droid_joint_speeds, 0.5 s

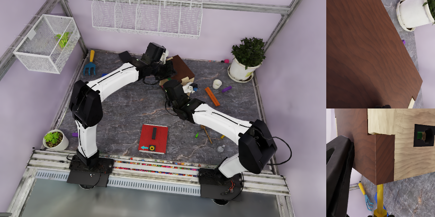R joints 49 87 60 -6 25 98, 352 -24 207, 83 27 -49, -42 -28 -86, 10. L joints -34 112 99 -27 17 -45, 431 -46 223, 43 -66 -61, -13 -71 69, 0. Camera -160 -30 888, 50 3 -87, 10 -100 2

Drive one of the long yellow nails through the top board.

[-0.09, -0.02, -0.03, 0.03, -0.08, -0.05, 0.91, 0.00, 0.00, 0.00, 0.00, 0.00, 0.00, 1.00]
